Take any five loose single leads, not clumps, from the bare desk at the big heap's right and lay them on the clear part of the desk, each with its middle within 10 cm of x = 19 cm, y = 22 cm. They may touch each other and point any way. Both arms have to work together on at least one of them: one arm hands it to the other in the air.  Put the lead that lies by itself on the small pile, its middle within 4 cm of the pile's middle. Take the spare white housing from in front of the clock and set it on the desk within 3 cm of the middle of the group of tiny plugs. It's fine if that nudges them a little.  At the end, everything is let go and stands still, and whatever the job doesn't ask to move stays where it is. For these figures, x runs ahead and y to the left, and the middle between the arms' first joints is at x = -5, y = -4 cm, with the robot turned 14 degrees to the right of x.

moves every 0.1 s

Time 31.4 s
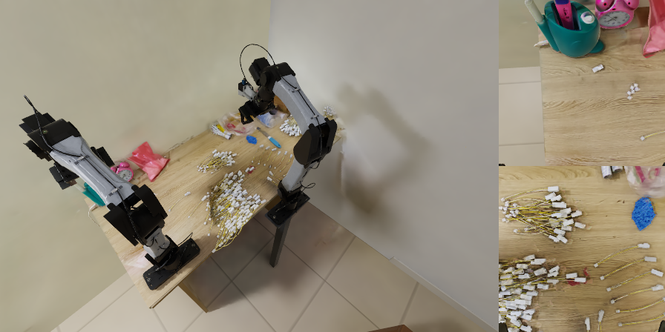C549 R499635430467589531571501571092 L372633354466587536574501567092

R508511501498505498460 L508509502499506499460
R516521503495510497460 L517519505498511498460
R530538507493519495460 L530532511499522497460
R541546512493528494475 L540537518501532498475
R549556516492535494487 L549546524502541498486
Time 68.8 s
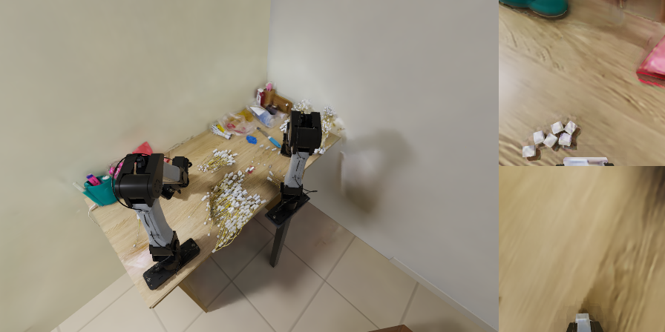C549 R555710450515589543594500466009 L393704387425563521525497597024

L498516490495502498500
L499513488494502498500
L499511487494501498500
L499511487494501498500
L499511487494501498500
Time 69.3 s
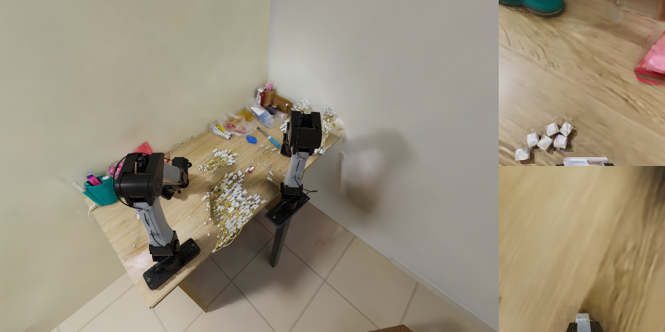C549 R555710450515589543594500466009 L392705387425563522526497597024

L499511487494501498500
L499509489495501499500
L500506493497501499500
L500503497
hold
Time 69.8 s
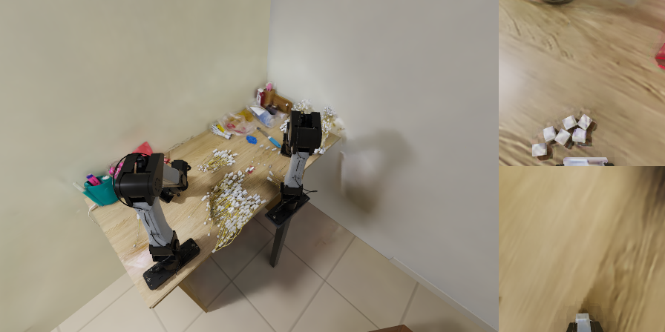C549 R555710450515589543594500466009 L392707384427565519527502596024

hold
hold
L499499500501500500514
L499499500501500500509
hold
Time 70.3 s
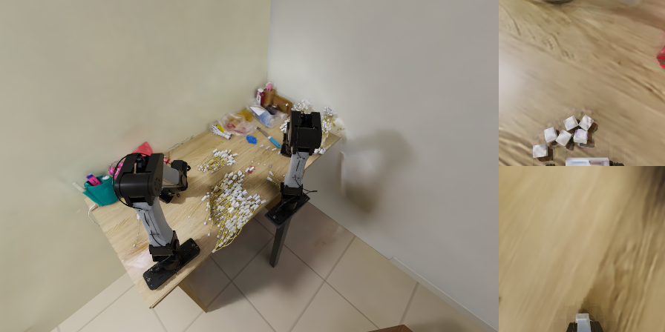C549 R555710450515589543594500466009 L392707384427565519527502596034

hold
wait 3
R501487505502499500500 L500486505503500501500
R501474511505499500500 L500473510506500501500
R499452511506498500500 L497449507506500499500
R496430515509497500500 L494430505507500498500
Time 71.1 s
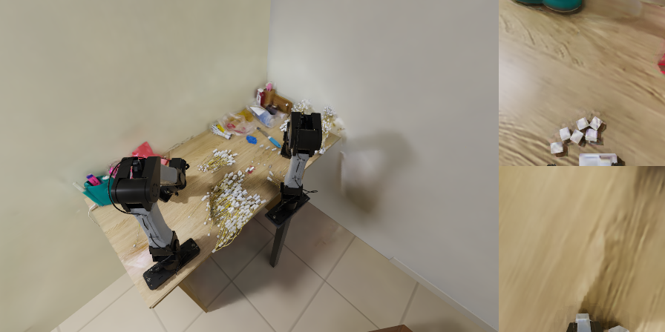C549 R555710445515592535594497466009 L392703382427566518527503596034

R478415513515489500500 L485417495507502495500
R461409509519481501500 L478415483505504492500
R441431489516473502500 L471421468502506489500
R431451479513469503500 L469426464500509487500
R425468469510467504500 L470431459497512485500
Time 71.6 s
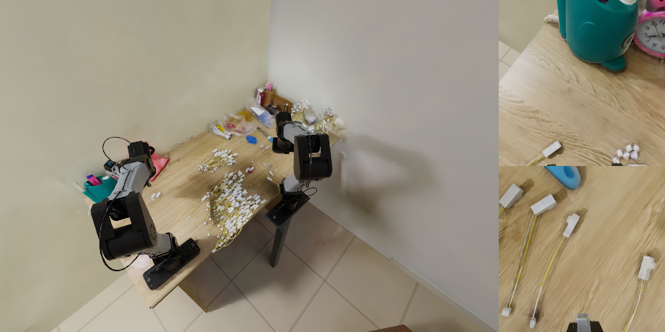C549 R539689437507591541599497490009 L380672367434574516523499597034

R425482460507467505500 L472434458496514485500
R426485457506469505500 L472435460497516485500
R428486456506471506500 L471435462498517486500
R431486455505473506500 L476442469498518487500
R433488454503475506500 L480453476498518489500
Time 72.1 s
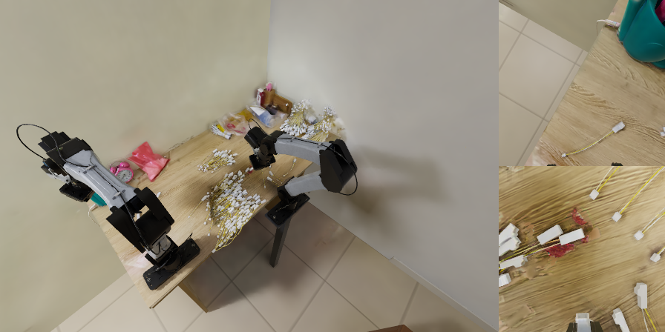C549 R506690411485592537589496546009 L366646340456589510526503596034

R434488454502476506500 L490468485499516490500
R433488455501477505500 L496476489500513491500
R428484457502476508500 L500484498501510495500
R419478458502475511500 L498488504503508499500
R415476456500474512500 L499492506503505501500
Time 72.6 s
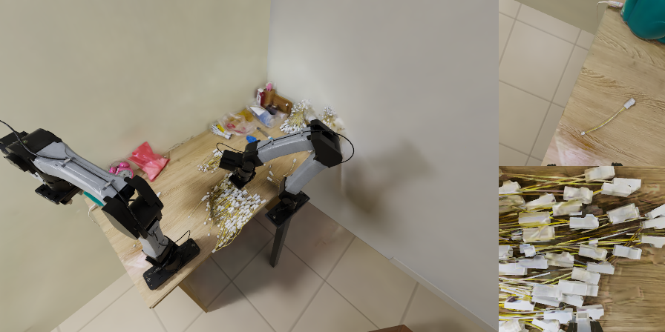C549 R483695389479594528562491578009 L364640335467594511537502593034

R413476454499473512500 L499493505503503501500
R410475450498471513500 L499493505502502501500
R409475446496468513500 L499493505
R408475443495466512500 L499494504
R407474440495464512500 L500497503
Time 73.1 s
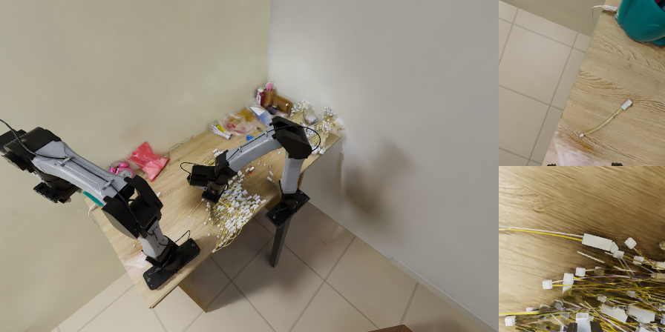C549 R456696372469593518534493594009 L364639336466593513539501592034

R406473437495463512500 L501499502
R406471436494462513500
R406470435494462513500
R407469433494461514500
R415472435494463513500
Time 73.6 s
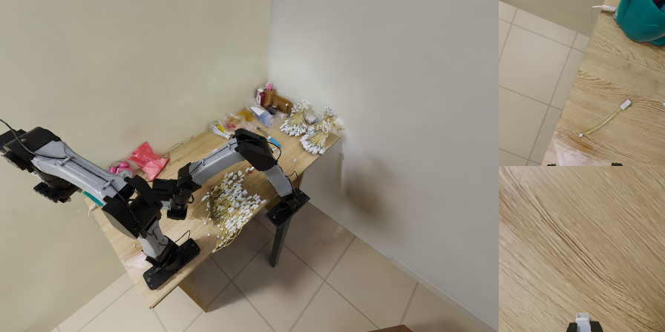C549 R422697351461592500492496600009 L364639336466593514539500592034

R423476438494465511500
R437487448495469508500
R446495454495473506500
R460502464495479505500
R465504469494484507500
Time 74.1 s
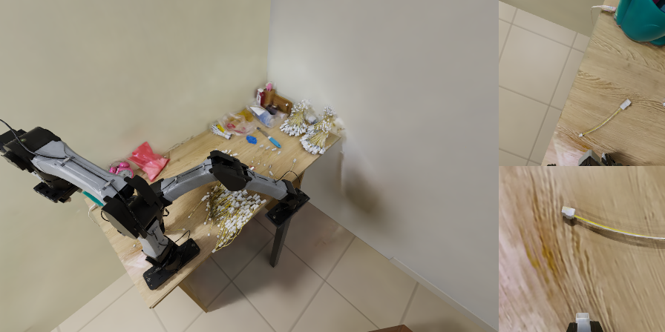C549 R401707334467593487460499592009 L364639336466593514539500592034

R473500476494489507500
R476496480494492508500
R479495482494494507500
R482498483495495506500
R486498485495495505500
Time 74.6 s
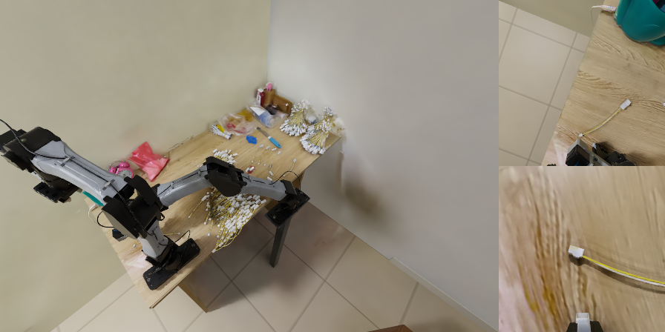C549 R395710331464592483456499590009 L364639336466593514539500592034

R490498486496495504500
R492498487496495503500
R492498487496496503500
R492498487496496503500
R493498487496496503500
R495498489496496502500
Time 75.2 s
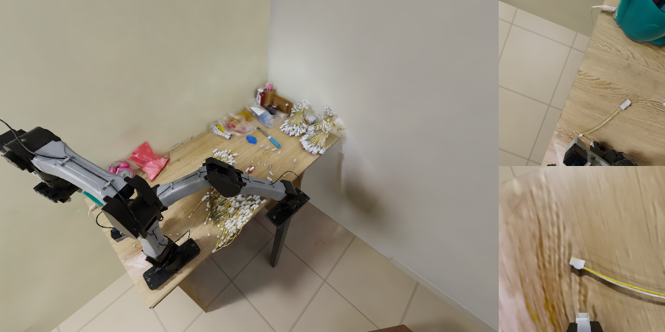C549 R394710331462591482455499589009 L364639336466593514539500592034

R496498489497496502500
R497498491497497502500
R499498493
R500498495
R501499497
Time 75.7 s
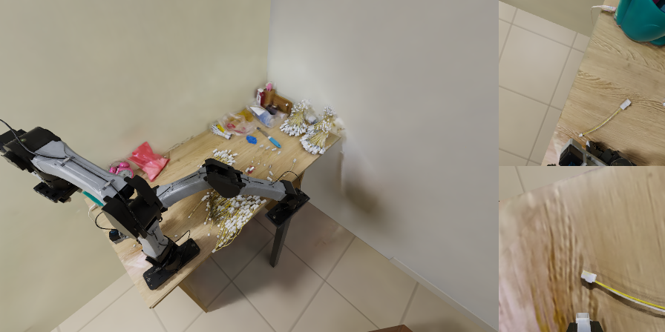C549 R393710329461590479453500588009 L364639336466593514539500592034

R501499498
hold
hold
hold
R501499502
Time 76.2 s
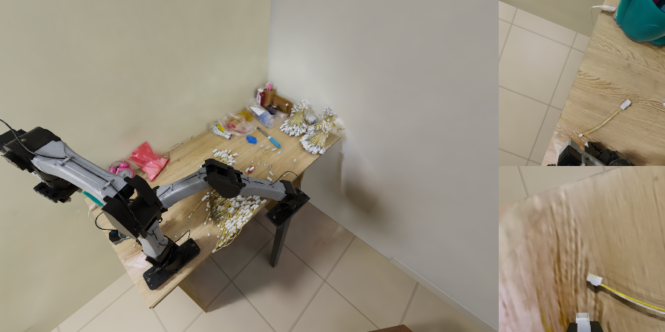C549 R393710328461590478452501588009 L364639336466593514539500592034

R501499502
R501499502
R501499502
R501499502
R501499502501500499519
R501499502501500499519
R501498502501500500511
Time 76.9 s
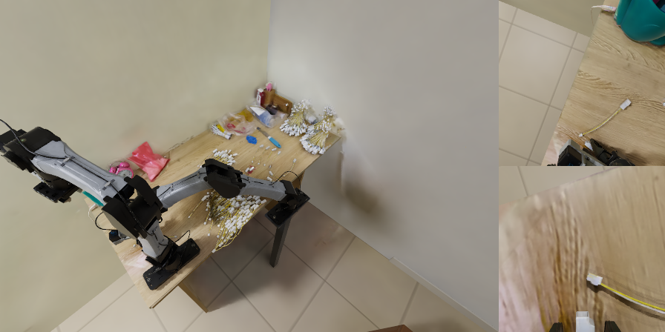C549 R393710328461590478452501588027 L364639336466593514539500592034

R500498501
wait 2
R502488502
R503477502500500502500
R512458507500503502500
R520440512500506503500
R539434529500516502500
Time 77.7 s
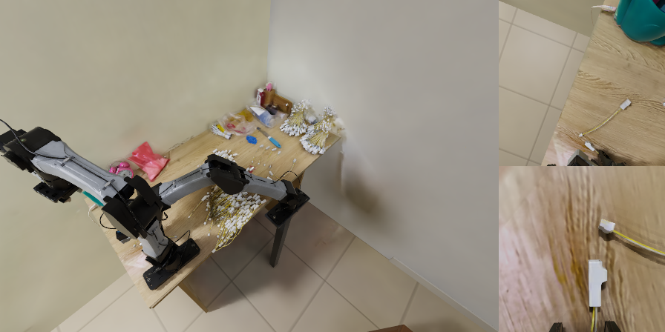C549 R403708330470593481453503588027 L364639336466593514539500592034

R551431543500525504500
R553440554500535507500
R547451561501541510500
R542464566501545511500
R542470567501546512500
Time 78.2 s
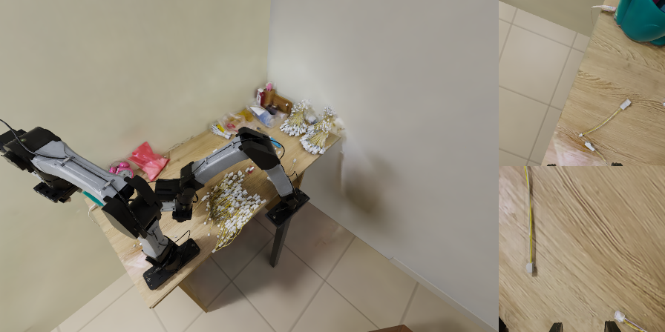C549 R431697350467594497490499599027 L364639336466593514539500592034

R541469567500547513500
R542468567500547514500
R542468567501547515500
R543471567501547514500
R546474567502547513500
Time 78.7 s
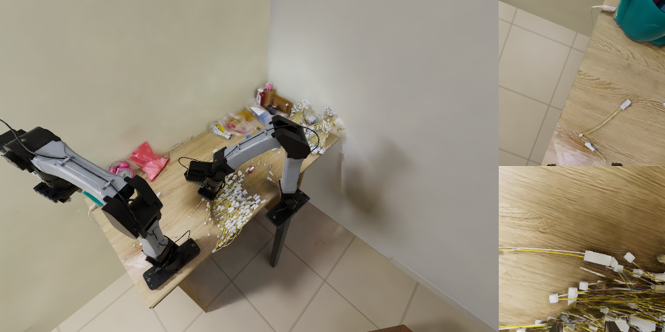C549 R454693376467592519543497590027 L364639336466593514539500592034

R550476568502546512500
R554478568503546511500
R555479567503545510500
R557482566504544508500
R559483565504543507500
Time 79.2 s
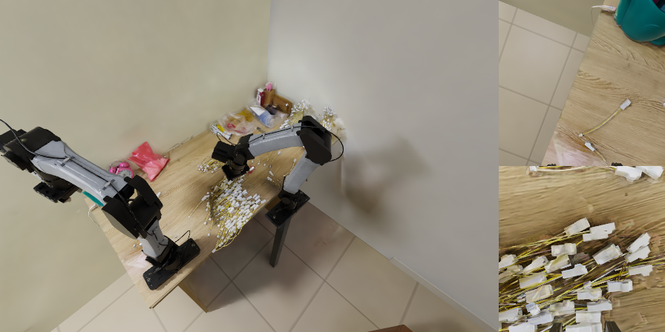C549 R481690403482592536585497552027 L364639336466593514539500592034

R561484564505542506500
R563485563505541505500
R564486561505540504500
R565487559505539503500
R564486559505538502500
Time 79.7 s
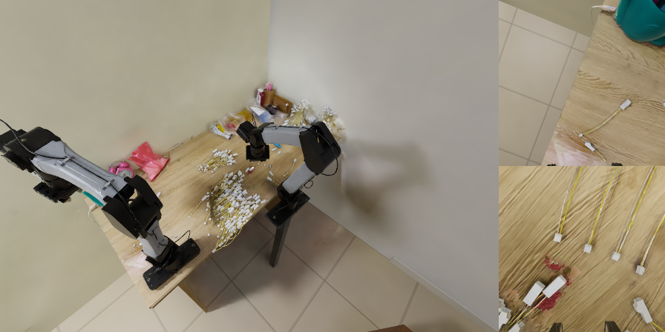C549 R511691426505592539600496496027 L364639336466593514539500592034

R562486562506537502500
R556486566508535502500
R554486568510534502500
R544498556508527501500
R534508544508522500500
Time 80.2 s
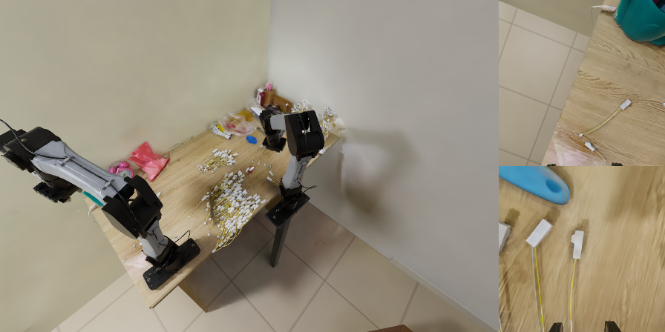C549 R534695444522593531589493456027 L364639336466593514539500592034

R518507533510513501500
R509502528512509501500
R505495520510506501500
R506495512506505500500
R506492511506505500500
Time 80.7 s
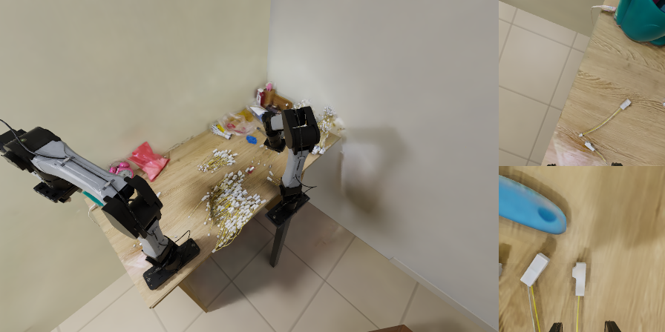C549 R537701450523592532586496449027 L364639336466593514539500592034

R506490512507505500500
R506490512507505500500
R506490512507505500500
R505491509505504499500
R503491507504502499500
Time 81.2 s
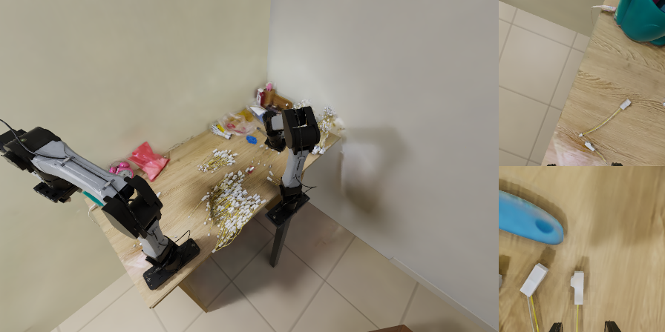C549 R538700451525591534584497446027 L364639336466593514539500592034

R501492507504501500500
R500493506503501500500
R499493505
R499494504
R498494504
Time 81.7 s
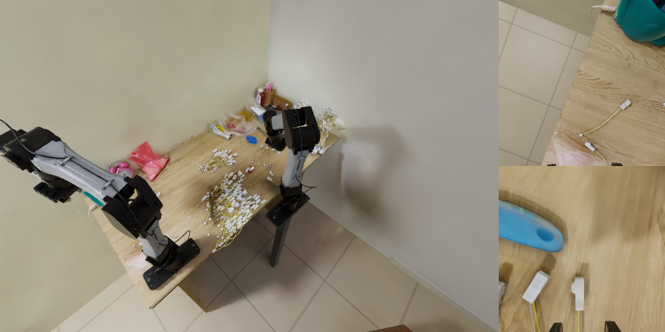C549 R539699452526590536583498444027 L364639336466593514539500592034

R498496502
R499497501
hold
hold
hold
hold
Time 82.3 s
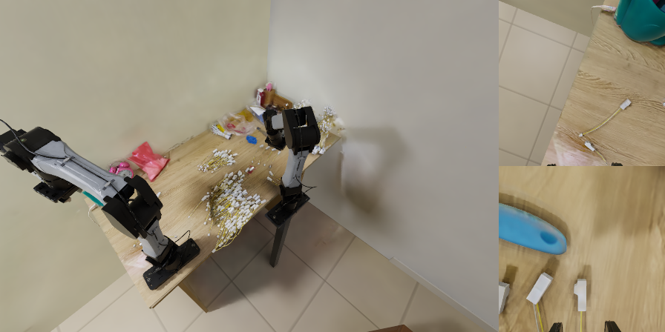C549 R538698453526589536583499444027 L364639336466593514539500592034

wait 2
R501511499499500500500
R503522499498500500500
R504533500
R507545494494500499500
R507544491493500499500
R505536493494500499500
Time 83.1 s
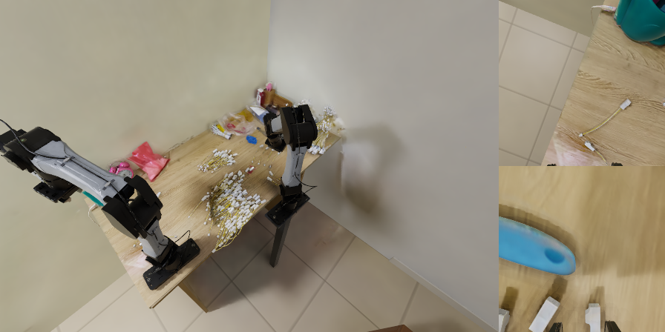C549 R539704458525588540582502443027 L364639336466593514539500592034

R504526493495499500500
R503522490494499500500
R503520488494499499500
R502520488494499500500
R502520487494499500500
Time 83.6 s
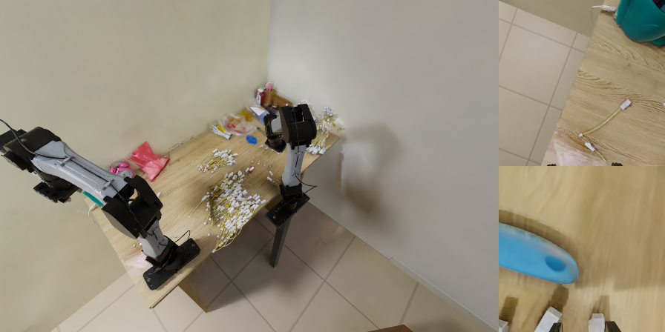C549 R539706458526588541582503443027 L364639336466593514539500592034

R502520487494499500500
R501516489494499500500
R501509495497499500500
R500504498
R500502499
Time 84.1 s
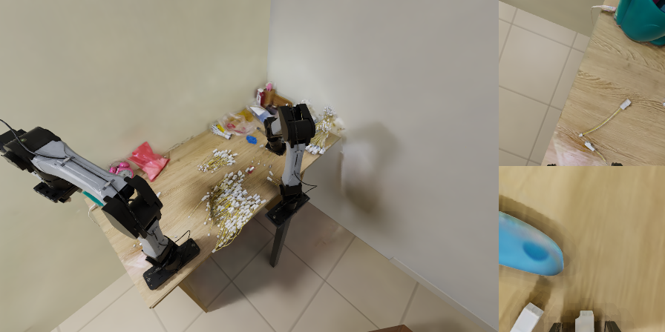C549 R540710456526589537583500444027 L364639336466593514539500592034

R500502498
R500502498
R500502498
R500501498
R500501498
R500501498
R500501498
R500501498
R500501498
R500501498499500500479
R500501498499500500479
R500501498499500500491
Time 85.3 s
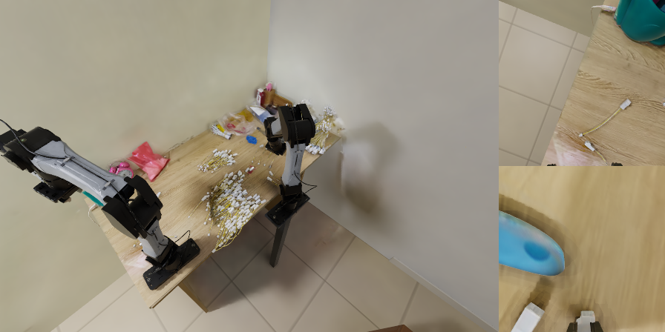C549 R540710456525589537583500444009 L364639336466593514539500592034

R500501498
hold
hold
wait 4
R499488505503500500491
R498476510505500501491
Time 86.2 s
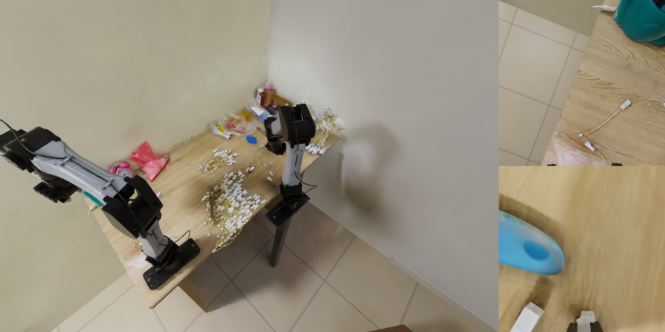C549 R540710456525589537583500444009 L364639336466593514539500592034

R496453510506499501491
R492431515509498502491
R472418512514490503491
R453416502516482503491
R438441477511473502491
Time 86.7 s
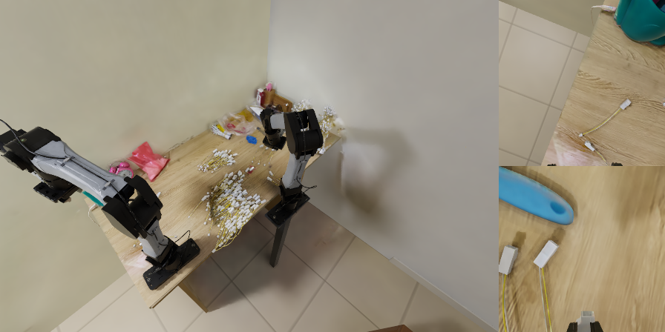C549 R532693447521591536589497455009 L364639336466593514539500592034

R433462464507470502491
R432478456506469502491
R433489452504470502491
R433490453505471503491
R434489453505473504491
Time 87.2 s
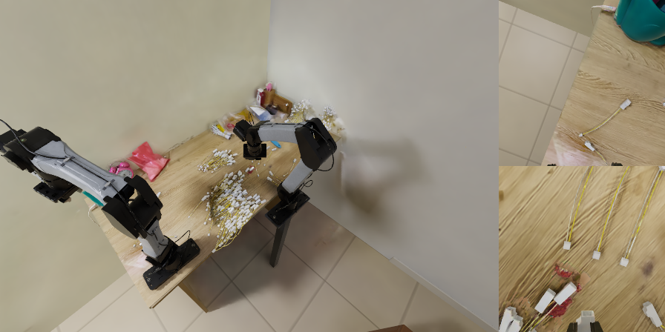C549 R502689424502592540600496504009 L364639336466593514539500592034

R435489453505473504491
R436489453505474504491
R435490454505474503491
R431489455504474504491
R424483457504473507491
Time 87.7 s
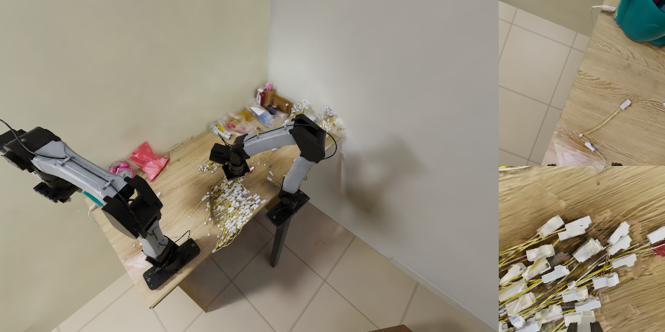C549 R481693402490593536590493543009 L364639336466593514539500592034

R420481456504473509491
R417482453503471509491
R416483450502469508491
R415483448501468509491
R414482446500467509491
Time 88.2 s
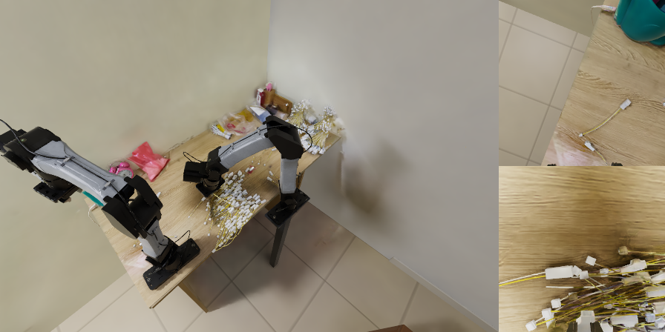C549 R450694379473592528563494578009 L364639336466593514539500592034

R414482443499466509491
R412481441499465509491
R413481439499464510491
R412480438499464510491
R418483440499465510491
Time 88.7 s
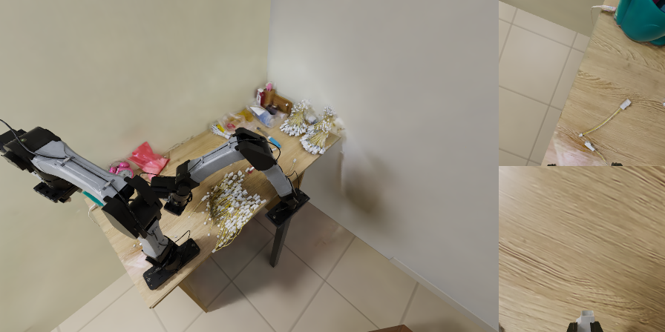C549 R419694356461591511524499597009 L364639336466593514539500592034

R424486443499467509491
R438497451499472506491
R447505457499476504491
R459513467499482503491
R466516474499487504491
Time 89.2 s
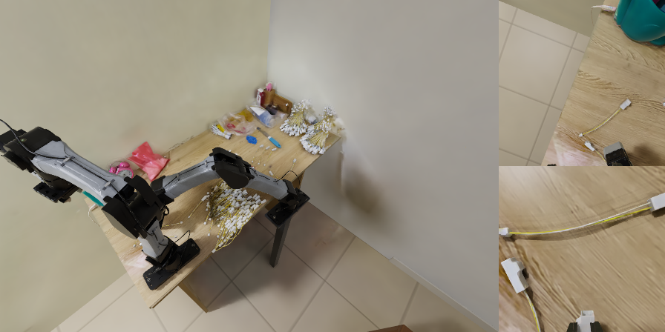C549 R400704341461592499495499600009 L364639336466593514539500592034

R474513481499491505491
R476508485499494506491
R476499487498496508491
R477498488498497508491
R483498489498498507491
